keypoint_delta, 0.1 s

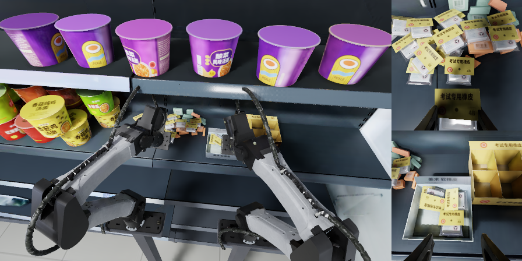R 140 565 504, 5 69 73, 100 2 -9, 59. L -129 594 551, 13 73 67, 98 2 -21, 47. Camera 657, 0 70 71, 100 0 0

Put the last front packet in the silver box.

R555502491458478505485471538 L527483489441495517530497494
